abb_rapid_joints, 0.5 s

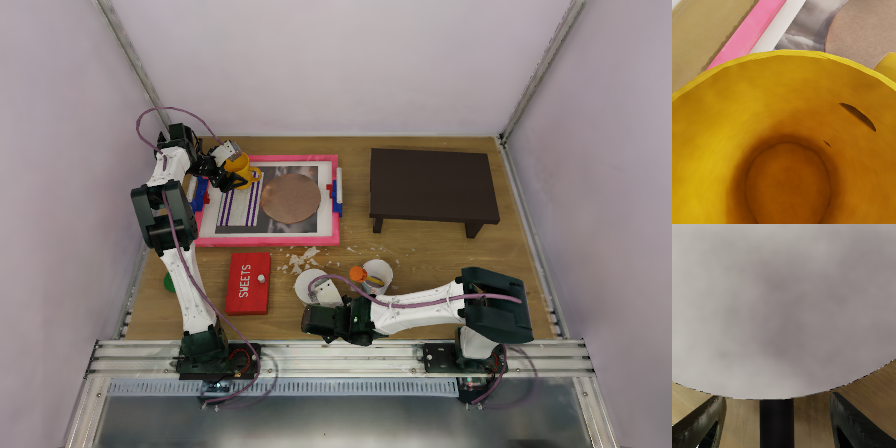R joints 85 95 53 -27 24 46, 101 31 43, 43 28 -86, 55 -83 1, 47. L joints 14 134 112 -50 43 67, 526 314 80, 38 -61 -69, -86 -51 -2, 78. Camera -173 16 950, 51 0 -86, 0 -100 0
T_ROB_R: MoveAbsJ [84.7,94.9,52.6,-27.1,23.9,46.1], vmax, fine, tool0;
T_ROB_R: g_MoveTo 47.0;
T_ROB_L: MoveAbsJ [13.5,134.0,111.8,-50.2,42.9,66.6], vmax, fine, tool0;
T_ROB_L: g_MoveTo 78.3;

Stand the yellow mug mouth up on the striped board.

T_ROB_R: MoveAbsJ [83.9,96.0,53.0,-26.1,22.6,45.6], vmax, fine, tool0;
T_ROB_R: g_MoveTo 4.1;
T_ROB_L: MoveAbsJ [13.6,134.8,111.9,-50.2,42.8,66.6], vmax, fine, tool0;
T_ROB_L: g_MoveTo 89.4;
